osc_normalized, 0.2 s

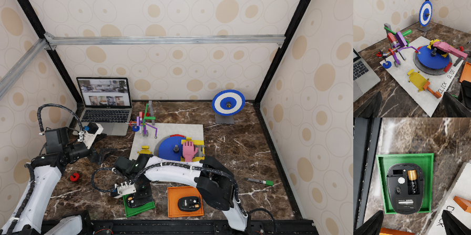R 137 95 75, -1 16 -99, 95 30 4, 84. L 282 223 226, 57 -69 -44, -77 -64 1, 90. Camera -135 -54 879, 65 0 -76, -1 -100 0

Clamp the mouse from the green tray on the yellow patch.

[0.002, 0.001, 0.010, 0.005, 0.004, -0.003, -0.81, 0.000, -0.005, 0.001, 0.000, 0.000, 0.000, -0.93]
